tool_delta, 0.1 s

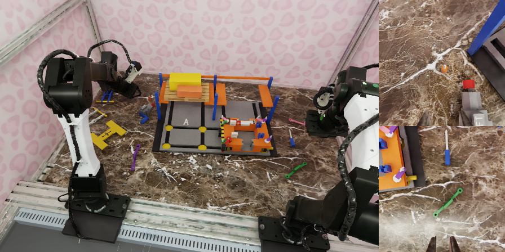R 381 534 460, 6 92 38, 98 1 -18, 13. L -229 652 794, 41 76 50, 80 -3 -61, 30. Camera 746, 0 74 67, 100 0 0

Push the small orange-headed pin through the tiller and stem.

R505504505500505497499 L515499513497508507499
